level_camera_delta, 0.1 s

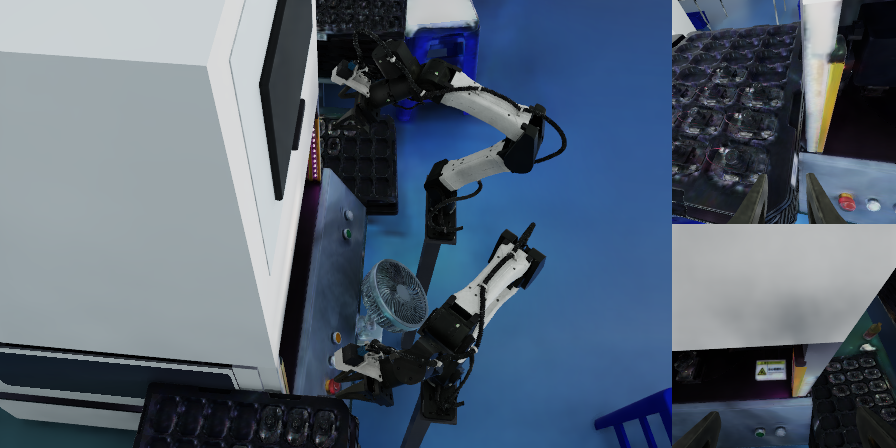R 12 1116 1017, -82 56 8, 12 3 99, 94. L 10 1178 382, -88 46 -12, -7 13 99, 28. Camera 1431, 0 85 53, 100 0 0

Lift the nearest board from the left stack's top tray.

R500500500 L498493457511503523503
